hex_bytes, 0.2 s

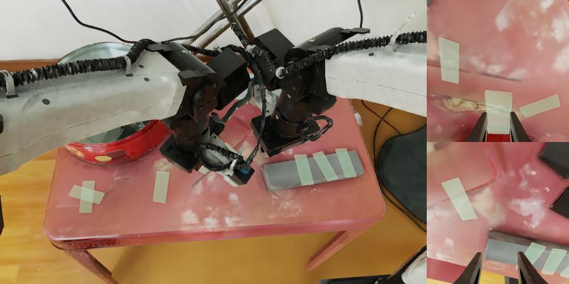R 134 509 274, -2 100 4, 91 0 42, 41. L -16 518 252, 4 100 5, -57 6 -82, 25. Camera 582, 3 87 49, 100 -3 0

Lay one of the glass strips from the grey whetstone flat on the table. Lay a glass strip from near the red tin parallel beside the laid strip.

7788BB8127F77D58FA8E985D7728217E280A8ADCB5
